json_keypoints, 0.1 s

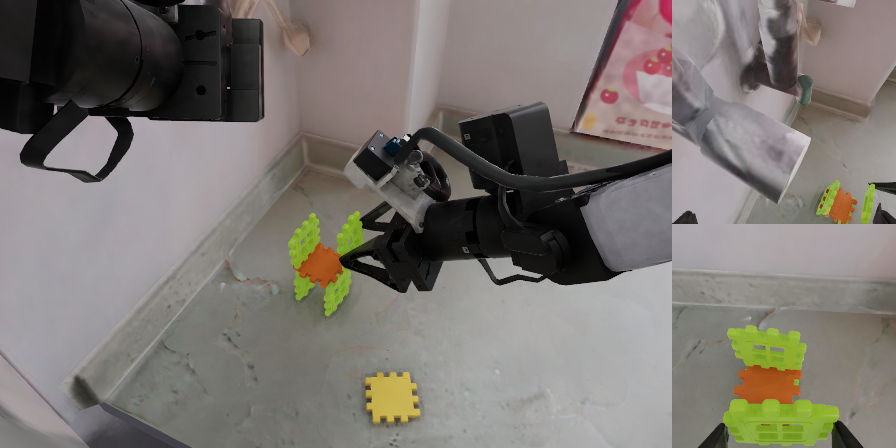R 300 35 107, 35 79 -50, 92 -38 4, 54. L 274 170 314, 84 -1 -55, -2 -100 -1, 92. Camera -67 40 494, 71 4 -70, 4 -100 -2
{"right": {"points": [258.3, -59.9, 166.8, 265.9, 49.5, 105.5, 334.4, 21.1, 108.3]}, "left": {"points": [173.9, 171.7, 380.1, 273.1, 114.4, 313.7, 275.6, 226.2, 315.2]}}

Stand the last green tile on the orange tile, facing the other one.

{"right": {"points": [243.5, -52.6, 165.9, 264.4, 60.8, 118.1, 325.3, 28.4, 117.7]}, "left": {"points": [173.9, 171.7, 380.0, 273.1, 114.4, 313.7, 275.7, 226.1, 315.2]}}
